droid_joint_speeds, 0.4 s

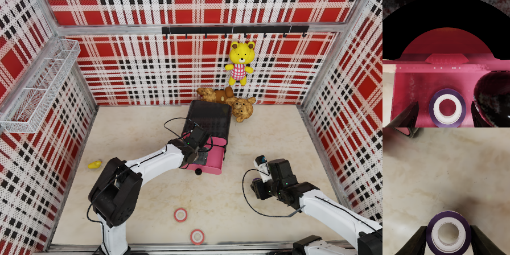R joints 19 66 28 -17 -1 -1, 266 -212 63, 53 19 -83, 33 -94 0, 51. L joints -40 107 77 -29 -16 -22, 385 44 106, 55 -12 -83, -22 -98 -1, 63. Camera -124 61 896, 63 -1 -77, -1 -100 0

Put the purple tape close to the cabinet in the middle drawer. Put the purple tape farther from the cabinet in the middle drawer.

[0.33, 0.09, 0.28, -0.27, 0.49, 0.71, 0.58, -0.13, -0.77, -0.70, 0.48, -0.27, 0.08, 0.27]
